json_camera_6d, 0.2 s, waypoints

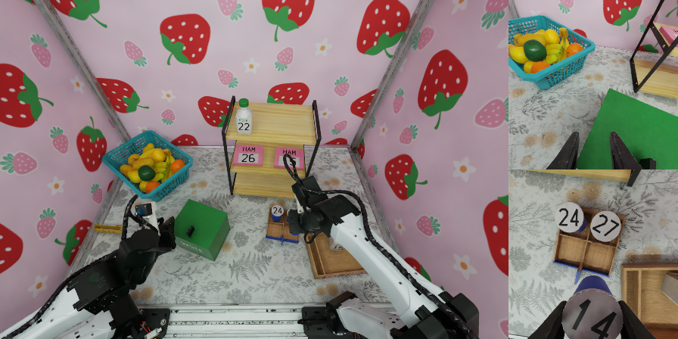R 143 178 690, -11 34 93, 99 1 11, 46. L -268 156 650, 2 -44 90, 99 -11 -7, 29. Camera 791, 0 -63 -77
{"right": {"position": [0.143, 0.178, 0.690], "rotation": [-0.029, -0.939, 0.342, 0.994, 0.010, 0.112], "gripper": 0.046}, "left": {"position": [-0.268, 0.156, 0.650], "rotation": [-0.127, -0.894, -0.430, 0.992, -0.106, -0.071], "gripper": 0.029}}

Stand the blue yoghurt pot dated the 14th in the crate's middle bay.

{"right": {"position": [0.175, 0.208, 0.681], "rotation": [0.028, -0.917, 0.398, 0.995, 0.062, 0.072], "gripper": 0.000}, "left": {"position": [-0.293, 0.151, 0.656], "rotation": [-0.212, -0.887, -0.411, 0.972, -0.236, 0.009], "gripper": 0.035}}
